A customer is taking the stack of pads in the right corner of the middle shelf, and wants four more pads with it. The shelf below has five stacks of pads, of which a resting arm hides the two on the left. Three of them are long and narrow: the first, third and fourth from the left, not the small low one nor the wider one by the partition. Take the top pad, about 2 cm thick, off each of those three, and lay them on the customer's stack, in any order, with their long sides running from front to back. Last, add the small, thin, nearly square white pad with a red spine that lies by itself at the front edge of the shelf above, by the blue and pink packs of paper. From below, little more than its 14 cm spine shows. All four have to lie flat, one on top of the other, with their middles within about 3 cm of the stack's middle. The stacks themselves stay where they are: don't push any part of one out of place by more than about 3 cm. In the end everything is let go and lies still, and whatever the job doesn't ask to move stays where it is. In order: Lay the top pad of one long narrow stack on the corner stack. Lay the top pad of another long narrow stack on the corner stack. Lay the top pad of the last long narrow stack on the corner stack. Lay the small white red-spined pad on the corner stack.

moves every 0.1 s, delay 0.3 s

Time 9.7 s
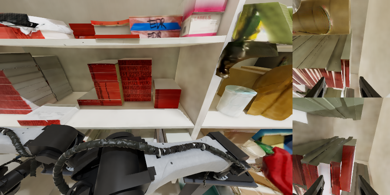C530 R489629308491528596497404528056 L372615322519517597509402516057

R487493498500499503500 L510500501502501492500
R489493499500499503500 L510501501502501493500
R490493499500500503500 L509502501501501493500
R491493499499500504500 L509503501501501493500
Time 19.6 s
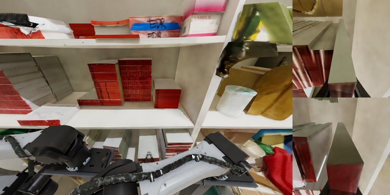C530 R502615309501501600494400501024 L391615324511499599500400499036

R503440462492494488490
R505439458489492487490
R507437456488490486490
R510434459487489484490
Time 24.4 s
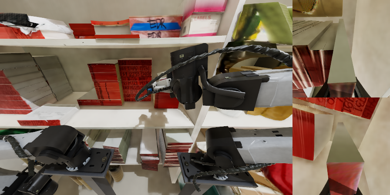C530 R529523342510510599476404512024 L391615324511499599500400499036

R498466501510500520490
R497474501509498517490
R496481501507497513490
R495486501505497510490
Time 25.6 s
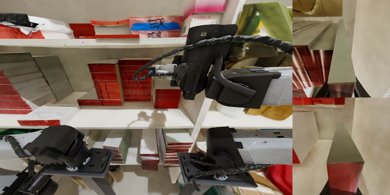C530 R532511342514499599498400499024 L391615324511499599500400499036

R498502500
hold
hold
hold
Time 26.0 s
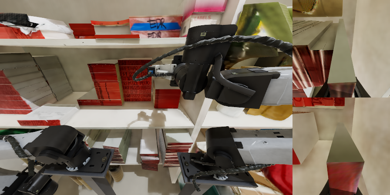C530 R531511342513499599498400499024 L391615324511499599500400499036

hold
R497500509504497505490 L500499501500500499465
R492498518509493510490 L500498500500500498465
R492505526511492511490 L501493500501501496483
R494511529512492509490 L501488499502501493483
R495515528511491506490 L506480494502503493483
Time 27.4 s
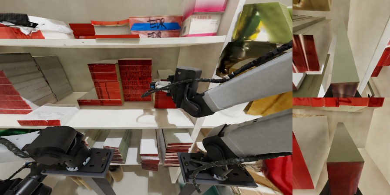C530 R533533362507501600497400501024 L394603316512497599495400498018

R501503507500499504490 L519458443505496489490
R501506505 L510458443503491489490
R501510503499500501490 L503458444501487489490
R501509501 L491458451498484490490
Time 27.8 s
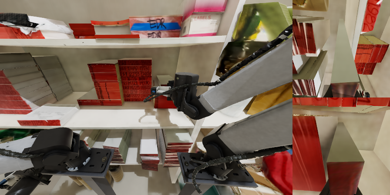C530 R534540364505506600497400506024 L396596299504498600493400499018

R502508499 L482457456496482490490
R503507498499500499540 L476453463494481490490
R503507498499501499540 L473449468494480489490
R503508498498501499540 L471441472494479490490
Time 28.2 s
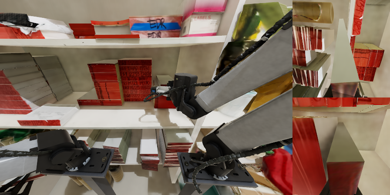C530 R534541365504505600500400505024 L395590280487510599493401509018

R503513498496501497532 L470436475494477490490
R503514498496501497527 L470428485496478492490
R503517498494501496513 L470422493498478493490
R503522498492501495500 L471418505501480495490
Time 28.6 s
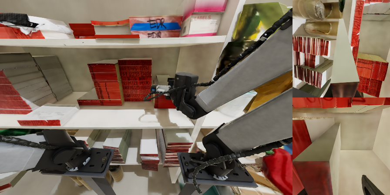C530 R533538365504502600502400502074 L387578269473530592489405528018

R503523497492501494500 L472416515503482497490
R503533498491501495500 L475416523504485500490
R503542498492501497500 L477417527505486502490
R505541491490501496500 L482419531505488504490
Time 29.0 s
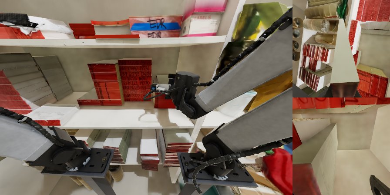C530 R533537366504499600503400499092 L381558266461546580481411542018

R506528484490502497500 L484421535505490505490
R505508480494502499500 L490426542505493506490
R503506479494501499500 L495430547504495506490
R503512479493501498500 L504440553503499505490
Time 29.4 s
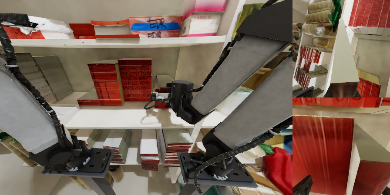C530 R534551364505512599497401512092 L377537275456553573478415549018

R504515481491501497500 L510448556501501504490
R504514482491502496500 L518460557500505502490
R504511482492502496500 L524470556497507500490
R505513482492502495500 L529478551495508500490
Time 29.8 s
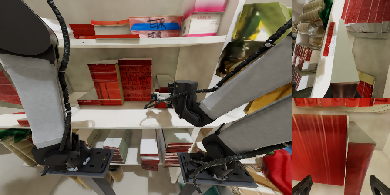C530 R534549360504513599499401513092 L379522288455556569479418553018

R507514482491503495500 L533482548494509501490
R498504478494500493500 L537484543494510502490
R488494473496496492500 L538486539495511503490
R479478466500491492500 L537487533497512503490
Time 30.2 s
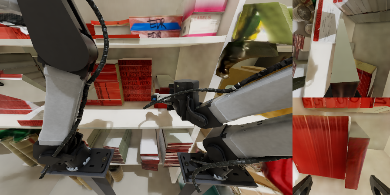C530 R534549354505517598498401517092 L394515310468564570482423562018

R477465463502490493500 L535486529498512504490
R480457460503489493500 L531485525501512505490
R484456459504489492500 L529482523503512506490
R489456459503488491500 L524480522506510506490
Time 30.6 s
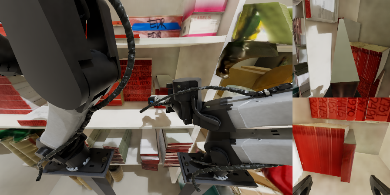C530 R529546347497518598494402518092 L413515321484571568491430571018

R491455459504487491500 L523477523509510506490
R494448463504486492500 L522474523513509505490
R495445466504485493500 L521472524515508503490
R498441476503486494500 L523471525517508500490
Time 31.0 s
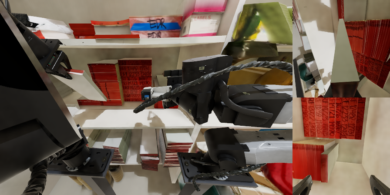C530 R516526331474510596494401509092 L434516323503577564508436576018

R499438482502486495500 L526469526518509497490
R499438490501488494500 L530466527520508494490
R495440491501486493500 L533463527521508492490
R493442492501485492500 L537459525523508489490
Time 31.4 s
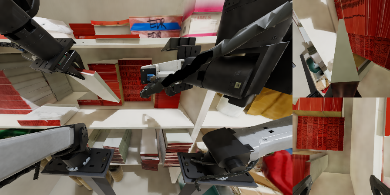C530 R512504320456506590495400504092 L446515322517577561523437574018

R493443493501485493500 L540456524524507485490
R495442494501486494500 L542452521525505481490
R495441493501487496500 L544448519525504476490
R496445493502488497500 L544442517525502471490
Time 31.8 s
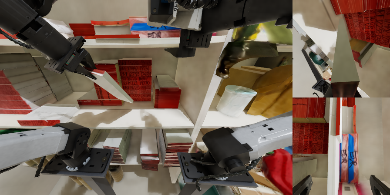C530 R513480319447504585497400503092 L458514320533575558535433566018

R496449493502488497500 L543436515525500467490
R497459494502490497500 L536432515527496463490
R496464493502491497500 L531428515527493459490
R495477493502491497500 L522427519525486455490
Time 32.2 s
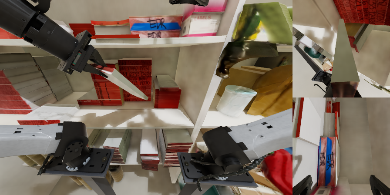C530 R513459319441501581501400502092 L468512317549567556539426554018

R496484494501493496500 L515426523523482453490
R496495496501495495500 L520430525520478454490
R496500495501495496500 L525434525517476456490
R497506496500496495500 L537442527515475462490
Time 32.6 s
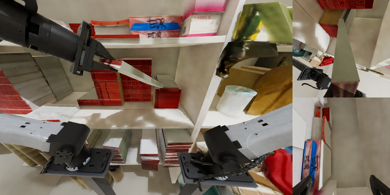C530 R514442318436497577504400500092 L479505315567542561526410534018

R498506497500497496500 L547449527513475468490
R498505497500498496500 L554460531512474475490
R499503498500498497500 L557468534511473479490
R500502498 L554476538511473482490
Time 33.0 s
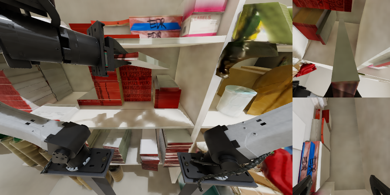C530 R513440318434498575503400499092 L489501320564518575502402522018

L550479540511473483490
L543484539511475486490
L537481538511476486490
L531477534510479487490
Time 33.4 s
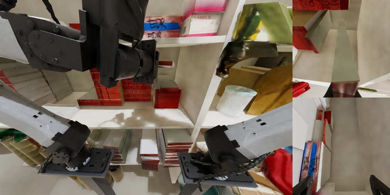C530 R513441317433500574500400500092 L511508328546513588505401512018

L528476531510482487490
L519475524509485487490
L513475519508488488490
L508473514506490487490
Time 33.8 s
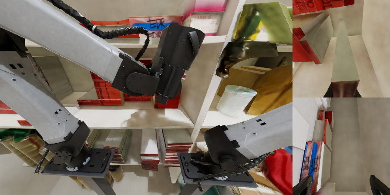C530 R513442317432500574500400500092 L526517338529509595513401505018

L505472511506492486490
L503472509505493486490
L501474507505494486490
L500474506504495487490
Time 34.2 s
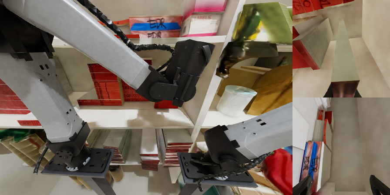C530 R513442317432500574500400500092 L531519342522506597515401502018

L500473505504495486490
L500474505504496487490
L501474505504496487490
L501477504503497487490
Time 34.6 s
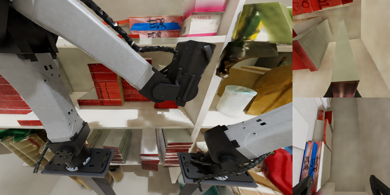C530 R513442317432500574500400500092 L531519343519504598515401501018

L500483503502498489490
L500490501502499492490
L501494500501500494490
L502497500501501496490
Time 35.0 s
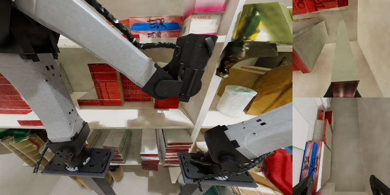C530 R513442317432500574500400500092 L531515344517502599510400500018

L502498500
L502500500
L502501500
L502502500
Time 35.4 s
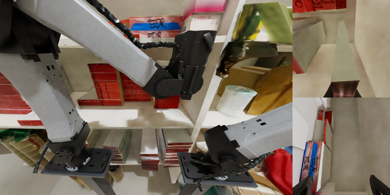C530 R513442317432500574500400500092 L531512344515499599503400499018

L501502500
L501502500
L501502500
L501502499
L501502499
L500502500
L500502500
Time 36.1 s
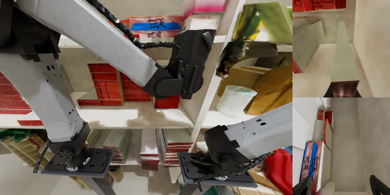C530 R513442317432500574500400500092 L531511344515499599502400499018

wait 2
L499502500
L504506505501501497490
L508510511503501493490
L511519516504501493490
L511525518504502494490
L507527515503502497490
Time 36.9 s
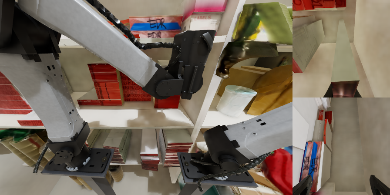C530 R513442317432500574500400500092 L532512345516499599501400498018

L503527513502501499490
L500524508499500499490
L498522505496500500490
L499517505496500498490
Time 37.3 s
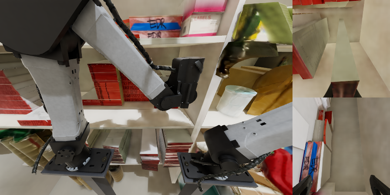C530 R513441317432500574500400500092 L535522350516497599503400497018

L500515507497500497490
L501516508497500497490
L501517509498500497490
L500515506498500497490
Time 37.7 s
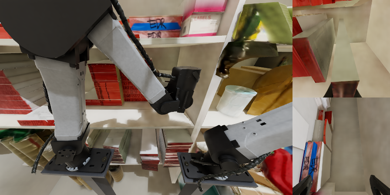C530 R513441317432500574500400500092 L535530353516500599506400500018

L500513503499500497490
L499507500500500496490
L499506500
L498505500500499498540
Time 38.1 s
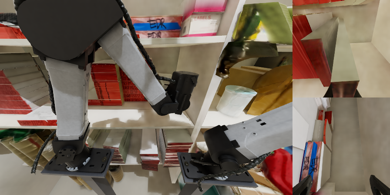C530 R513441317432500574500400500092 L535536356516503599506400502018

L498505500500499498540
L498505500499499499540
L498507500499499500538
L498508500499499501533
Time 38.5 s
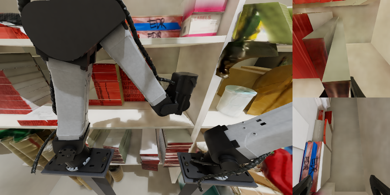C530 R513441317432500574500400500092 L536536356516502599504400501041

L498508500499499502515
L498507500
L498505500
L498503500
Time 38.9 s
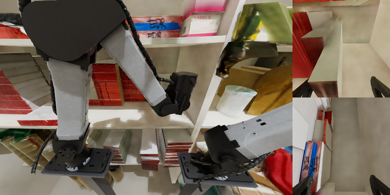C530 R513441317432500574500400500092 L536535356516501599501400501093

L499502500
L499502500
L499510500499499501500
L499518499498499500500
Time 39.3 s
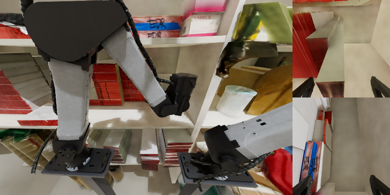C530 R513441317432500574500400500092 L535537356516502599502400502093

L498519487498501500500
L498513475499502500500
L499502465500504499500
L504492458500506498500
L503480465501506496468
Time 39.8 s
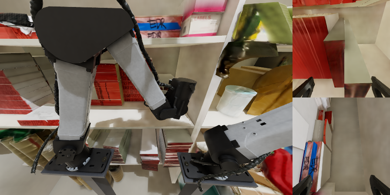C530 R513441317432500574500400500092 L534543355515505599505400504093

L500470474501505495468
L498456491501504494482
L498448502501504496500
L500459504500503497500
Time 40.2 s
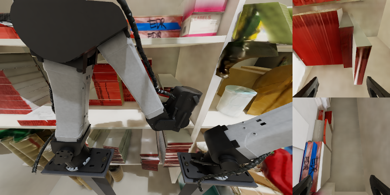C530 R513441317432500574500400500092 L535545344522506597508400504070

L503471503500503498500
L505485500
L505490499
L504488499501502498500
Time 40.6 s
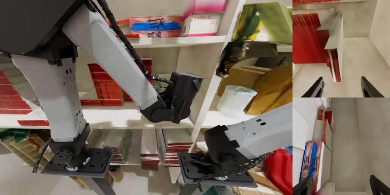C530 R513441317432500574500400500092 L533534343523504597504400504062

L504487499501502497500
L504486499501502497500
L503487499501501497500
L501490499
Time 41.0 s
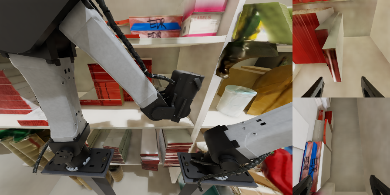C530 R513441317432500574500400500092 L534534343524506597507400504062

L500496500
hold
hold
hold
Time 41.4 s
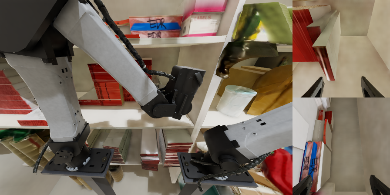C530 R513441317432500574500400500092 L535531343526504597503400504062

L502503507500501500500
L503506514500502500500
L502506521
L502507524
L504508523499501501500
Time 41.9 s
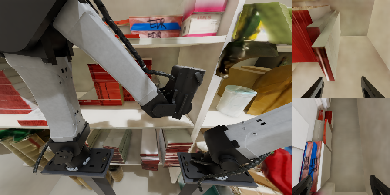C530 R513441317432500574500400500093 L534530344526504597504400503062

L504509522
L503509518
L501510516
L501509514
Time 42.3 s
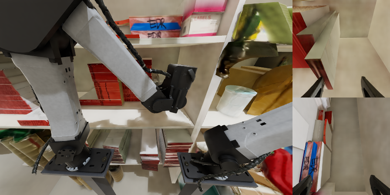C530 R513441317432500574500400500093 L534530350526504596503400503062

L501508514500499502500
L500508514
L500508513
L499506512
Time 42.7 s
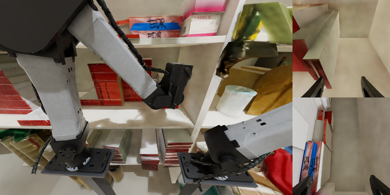C530 R513441317432500574500400500093 L535530354528504596502400504062

L499505511
L499505509
L499506507
L500507506
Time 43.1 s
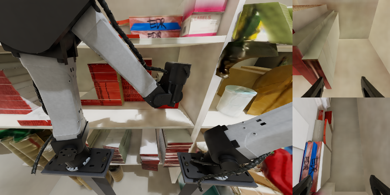C530 R513441317432500574500400500093 L534529357527504596503400503062

L500507505
L500507505
L499507505
L500507505
L500507503
L500506502
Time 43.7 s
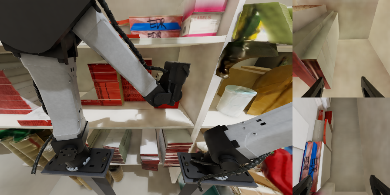C530 R513441317432500574500400500093 L534529358527504596503400503062

L499503500
hold
hold
hold
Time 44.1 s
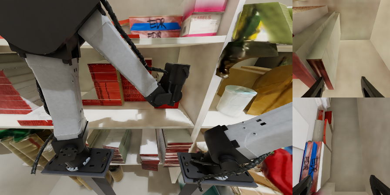C530 R513441317432500574500400500093 L535531359526505596504400504062

L499502490500499501500
L498503480499498502500
L496511475498500509495
L493519473497502516495
L488524474497503522500
L485523475497504525500
L484522473498504527500
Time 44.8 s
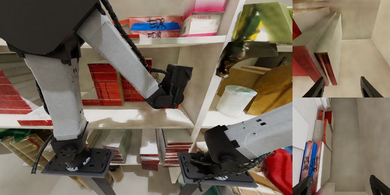C530 R513441317432500574500400500093 L534533355526507596509400505058

L483524472498505528500
L482525472498505528500
L481526473498505528500
L480525474498505528500
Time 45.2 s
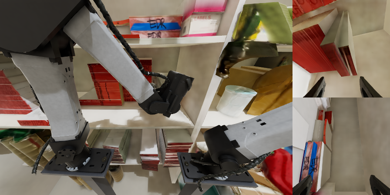C530 R513441317432500574500400500093 L531541349527516595533406506057

L479525474499505529500
L478525474499505529500
L477525475500505529500
L476525476500506529500
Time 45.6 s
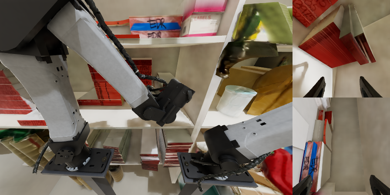C530 R513441317432500574500400500093 L527550342528525593557418505057

L474525476500506529500
L474524477501506529500
L474523477501506528500
L473523478501506529500
